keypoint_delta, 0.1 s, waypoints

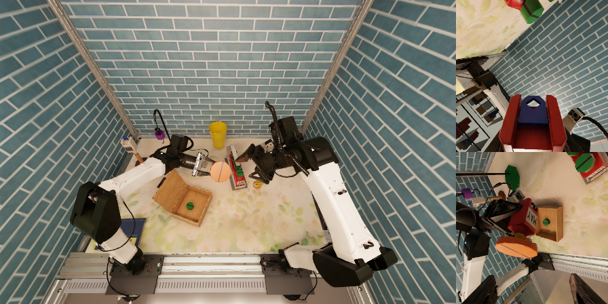R 64 453 308, -63 73 27, 63 68 -37, 79. L -49 560 375, 96 25 -13, 26 -58 77, 46. Camera 801, 1 77 64, 100 -1 0

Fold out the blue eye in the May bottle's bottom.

R502500510492492469456472478 L487492491498486507514485530
